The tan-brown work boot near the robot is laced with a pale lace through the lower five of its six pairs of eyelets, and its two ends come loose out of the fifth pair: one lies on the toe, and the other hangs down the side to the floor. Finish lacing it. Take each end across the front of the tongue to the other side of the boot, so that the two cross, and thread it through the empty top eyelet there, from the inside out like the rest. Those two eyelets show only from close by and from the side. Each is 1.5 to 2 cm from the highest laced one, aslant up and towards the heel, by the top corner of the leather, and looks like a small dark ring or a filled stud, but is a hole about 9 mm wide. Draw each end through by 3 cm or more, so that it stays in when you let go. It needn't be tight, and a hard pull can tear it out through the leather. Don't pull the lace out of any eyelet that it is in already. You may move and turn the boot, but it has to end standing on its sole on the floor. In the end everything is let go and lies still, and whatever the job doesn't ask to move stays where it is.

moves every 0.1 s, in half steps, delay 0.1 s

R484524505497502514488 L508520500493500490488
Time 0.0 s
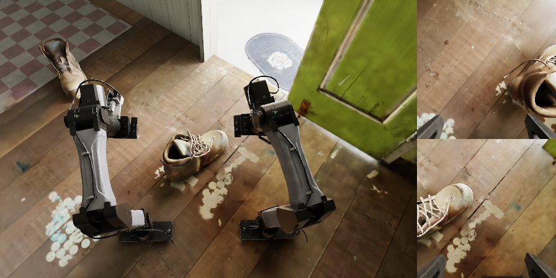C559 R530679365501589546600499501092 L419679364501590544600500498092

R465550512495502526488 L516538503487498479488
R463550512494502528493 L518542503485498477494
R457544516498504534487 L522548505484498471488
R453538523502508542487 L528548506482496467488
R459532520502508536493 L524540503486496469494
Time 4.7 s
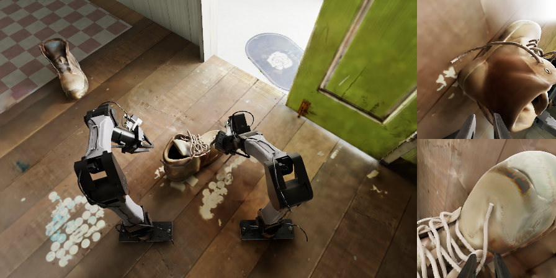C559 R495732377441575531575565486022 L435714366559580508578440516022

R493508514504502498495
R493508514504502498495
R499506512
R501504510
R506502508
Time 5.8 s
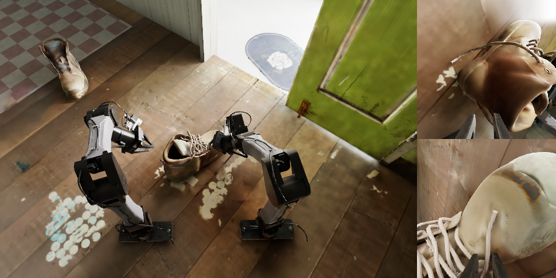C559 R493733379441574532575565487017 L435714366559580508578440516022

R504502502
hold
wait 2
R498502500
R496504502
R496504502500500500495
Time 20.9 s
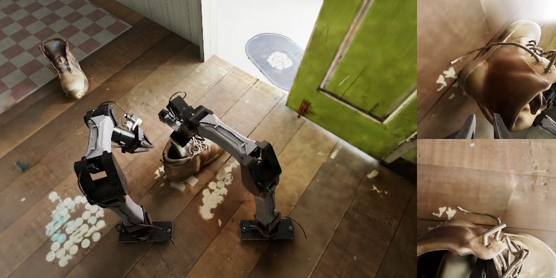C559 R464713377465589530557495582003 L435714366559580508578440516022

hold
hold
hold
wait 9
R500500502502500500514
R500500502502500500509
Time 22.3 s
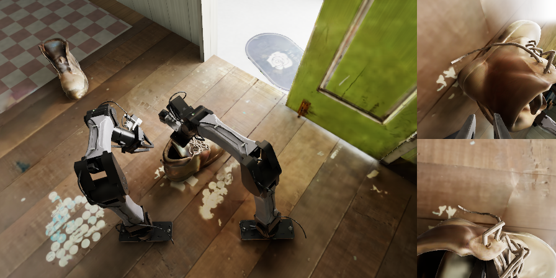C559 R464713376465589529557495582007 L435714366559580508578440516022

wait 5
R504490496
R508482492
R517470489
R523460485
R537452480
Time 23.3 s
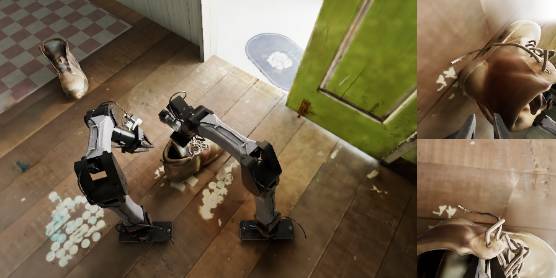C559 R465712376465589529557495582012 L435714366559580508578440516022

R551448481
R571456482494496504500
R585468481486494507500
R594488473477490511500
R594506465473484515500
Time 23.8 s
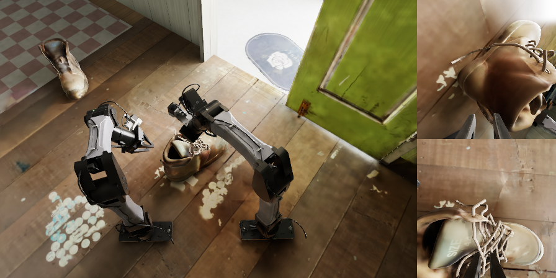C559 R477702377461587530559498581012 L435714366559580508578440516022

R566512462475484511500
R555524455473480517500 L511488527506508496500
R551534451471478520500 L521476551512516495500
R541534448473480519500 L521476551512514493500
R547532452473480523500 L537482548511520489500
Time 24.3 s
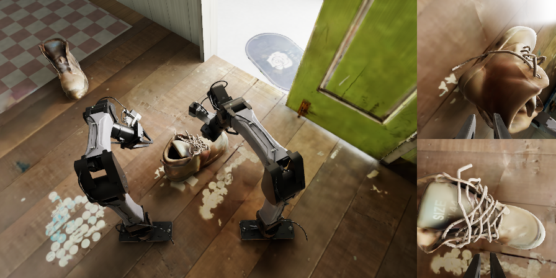C559 R492707374454587516555514583012 L435710373558580512580441509022

R545532450473478527500 L550482545509524484500
R531524452477480523500 L542486536507520484500
R527528453477482523500 L553488527505518484500
R513528453477480523500 L557492515501516484500
R511532453477482521500 L555492515501514486500
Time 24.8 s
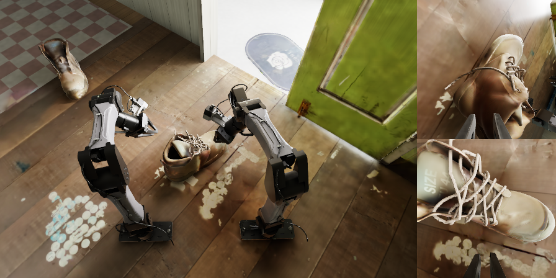C559 R499711371444582506546525585012 L441707380562578512579438495022

R508536460475488519500 L553496515501514486500
R498542462475488517500 L545500512501512486500
R494544464475490515500 L543502512501510486500
R494542466475492513500 L539504514503510488500
R495530474479494511500 L531504514503508488500
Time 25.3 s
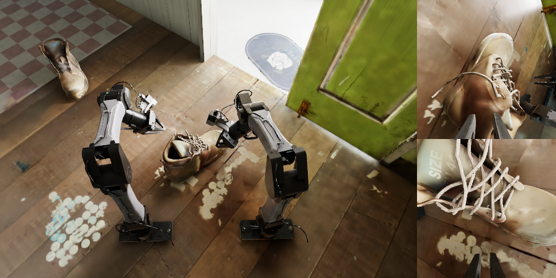C559 R501717368439579498539533586012 L448706381565575509576436488022

R495520478483496509500 L529508514501504490500
R495516480485498509500 L527510514500504492500
R495514478485498509500 L531514514498502492500
R495514480486498507500 L532516510496502492500
R497514482486500507500 L528516508494500492500
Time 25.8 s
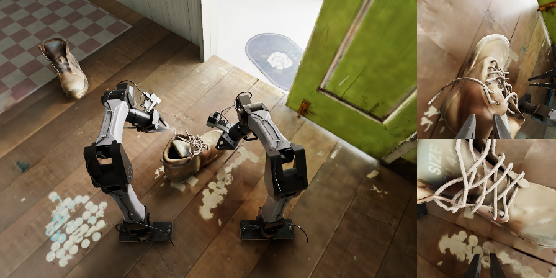C559 R501718368437578496538535586012 L451706383566575510575436484022

R497512484488500505500 L522516505492500492500
R499510486488500503500 L516518503492498492500
R499504490492500502500 L516518501492498492500
R500500492 L516518501492498492500
R502498494 L516516499492500492500
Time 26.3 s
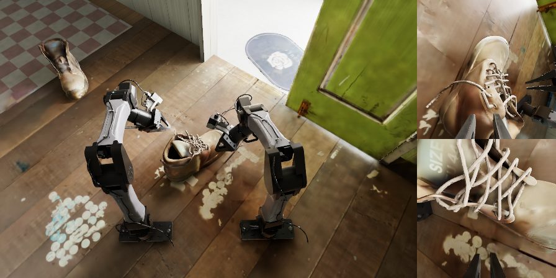C559 R500719366435576492537540584012 L452707383566575510575436484022

R502498496 L512512501492500492500
L508508500494500494500
L504506500
hold
hold
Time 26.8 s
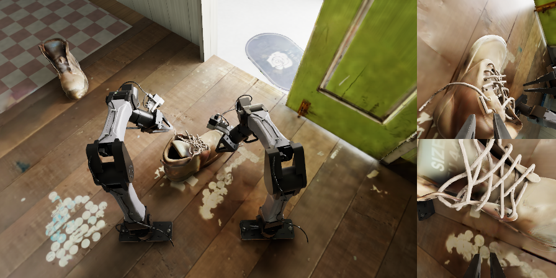C559 R500719365435576490537542583012 L453708384569572508573433487022

hold
hold
L502506500494494500500
L506510500488488499500
L508514500482482499500
L510512501482480499500
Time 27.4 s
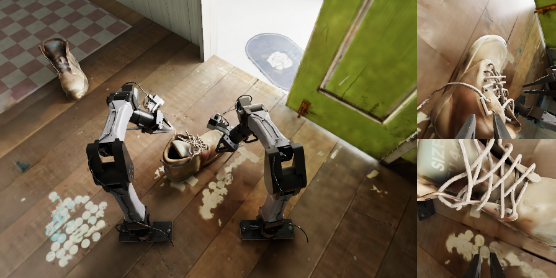C559 R500719365435576490537542583012 L454709383569572507573432493022

L508512502480478499500
L508510502480476499500
L508508504484478499500
L508508504486480499500
L508504506494486500495
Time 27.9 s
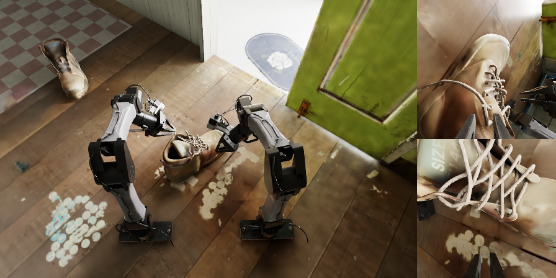C559 R500719365435576491537542583012 L456713383569572506571431511022

L508502506498492500495
L508502506
L510502507
L506500504
L502496504
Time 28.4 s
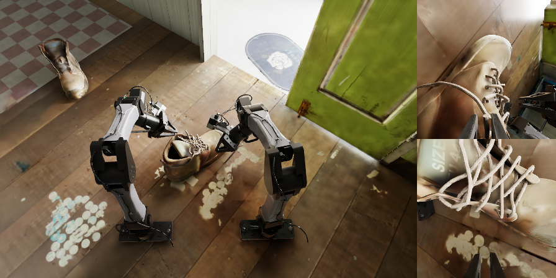C559 R500719365435576491537541583012 L458715383569572506571431515017

L500494504
L498492502
L498492502
L498492502
L498494502
L498494502
L498494502
L498494500
L498494500
L498494500
L500494500
L500494500502500502495
L498494500504500502495
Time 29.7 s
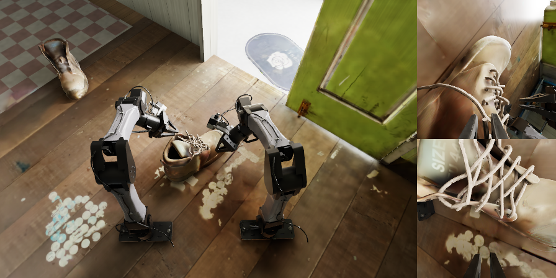C559 R500719365435576491537541583012 L459715383569572507571431515015

L498494500504500502495
L500496500502500502495
L500500500500500502495
L498504500500500502495
L498504500500500502495
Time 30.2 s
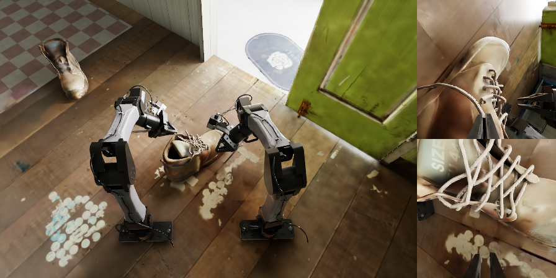C559 R500719365435576491537541583012 L459714384569572508571431514003

hold
hold
hold
L500502500500500500507
hold
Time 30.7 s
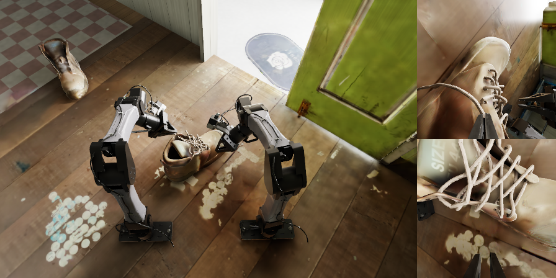C559 R500719365435576491537541583012 L458714384569572508571431514003

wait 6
L496500502
L492498508
L492498508
L487498511
L483498515
L481496519
L479500519
L479506515
L482514507492500500500
L488514501490500499500
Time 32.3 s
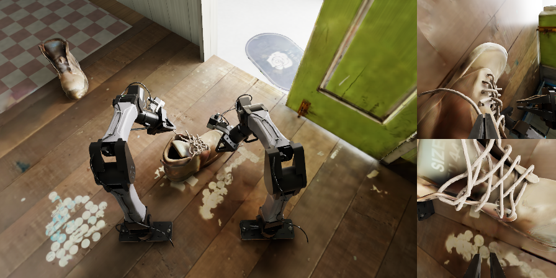C559 R500719365435576491537541583012 L457712386568572511571431511003

L488514499490500499500
L488512501490500499500
L488512501492500500500
L490512499492500500500
L494508498
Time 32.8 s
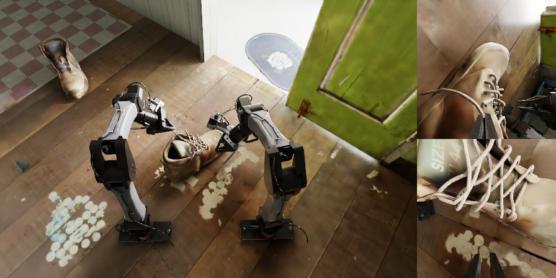C559 R500719365435576491537541583012 L456713387568572509571431513003

hold
hold
hold
hold
hold
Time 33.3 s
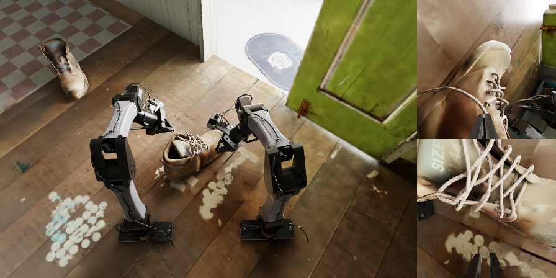C559 R500719365435576491537541583012 L456714386568573508571431514003

L500500500502500498514
L500500500500500498511
L500500500500500500506
hold
hold
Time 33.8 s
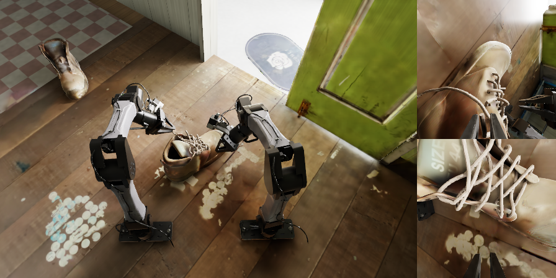C559 R500719365435576491537541583012 L455714386568573508571431514014

hold
hold
L490488499
L478476497
L466470498494494502500
L460472494486486503500
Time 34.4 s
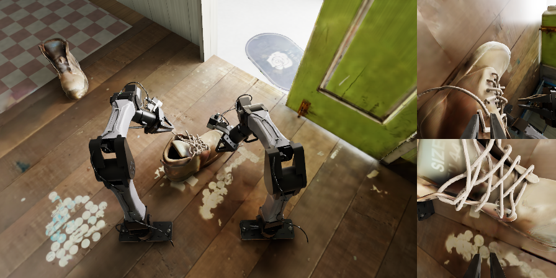C559 R500719365435576491537541583012 L453711387568573510571431514014

L466488490472478504500
L475504487464470506500
L479518487455464510505
L481524487453460511505
L480526491453458511500
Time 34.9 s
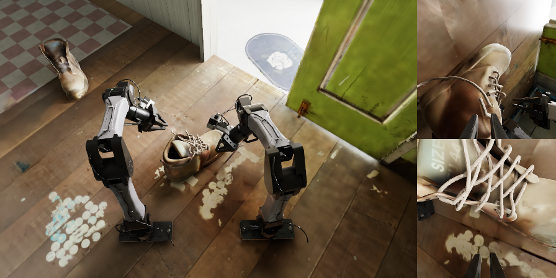C559 R500719365435576491537541583012 L449709387565575508569436534019

L480526493453458511500
L480526493453456511500
L480526493453456513500
L480526491453456513500
L480526493453456513500
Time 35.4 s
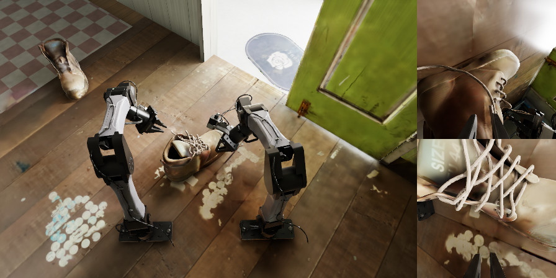C559 R500719365436576491537541583012 L446713386561580503561451563019

L480528491453456513500
L482528491453456515500
L483528489453456515500
L485528487453456515500
L489532485451456515500
